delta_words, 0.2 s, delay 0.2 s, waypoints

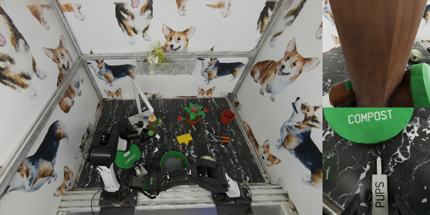R -115 869 230, -33 83 45, 80 0 60, 49. L -60 759 467, 97 6 25, 25 0 -97, 51. Camera 893, -1 75 66, 100 1 0

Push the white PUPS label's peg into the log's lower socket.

R left 2 down 14 away 8 tipnear 1 open 1 L left 1 away 1 tipaway 0 close 9
